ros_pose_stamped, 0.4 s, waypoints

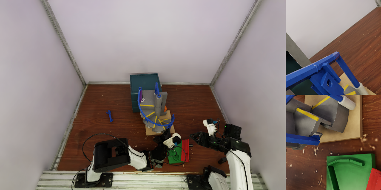R 197 -247 152, 52 61 -60, 9 -74 -67, 38. L 230 -105 152, 92 -39 -1, -34 -78 -52, 0. Camera -110 35 874, 64 1 -77, 2 -100 0
right_pose: {position: {x: 0.1969, y: -0.2467, z: 0.1522}, orientation: {x: -0.893, y: 0.056, z: -0.268, w: 0.357}}
right_gripper: {position: 0.0382}
left_pose: {position: {x: 0.2297, y: -0.1049, z: 0.1520}, orientation: {x: -0.632, y: 0.324, z: -0.702, w: 0.051}}
left_gripper: {position: 0.0000}

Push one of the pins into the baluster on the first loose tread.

right_pose: {position: {x: 0.1953, y: -0.2864, z: 0.1276}, orientation: {x: -0.943, y: -0.058, z: -0.263, w: 0.197}}
right_gripper: {position: 0.0380}
left_pose: {position: {x: 0.2315, y: -0.1037, z: 0.1559}, orientation: {x: -0.631, y: 0.320, z: -0.705, w: 0.041}}
